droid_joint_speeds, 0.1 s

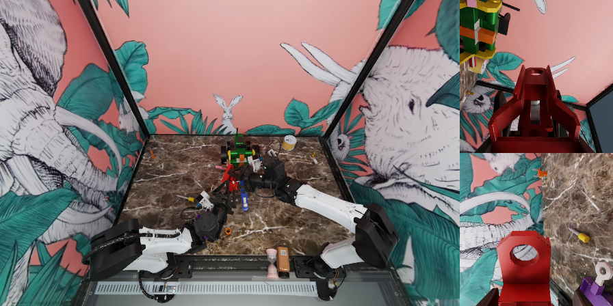R joints 42 85 56 6 -25 75, 291 46 227, 34 87 -35, -6 -35 -93, 59. L joints -66 72 19 60 -46 -104, 241 60 231, 94 -34 8, 4 34 94, 60. Camera -118 71 880, 63 -2 -77, 0 -100 2

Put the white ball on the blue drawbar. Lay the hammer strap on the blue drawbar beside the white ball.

[-0.01, 0.00, -0.02, 0.00, -0.01, 0.00, 0.35, 0.00, 0.00, 0.00, -0.01, 0.00, 0.00, 0.80]
